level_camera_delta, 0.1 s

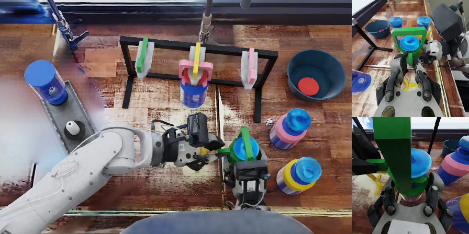R 168 818 240, -9 17 98, 100 0 9, 83. L 106 765 229, 96 28 7, 7 1 -100, 10. Camera 893, 0 92 38, 100 0 0

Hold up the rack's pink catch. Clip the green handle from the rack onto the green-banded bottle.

R499500499500500500492 L509498500500500500490
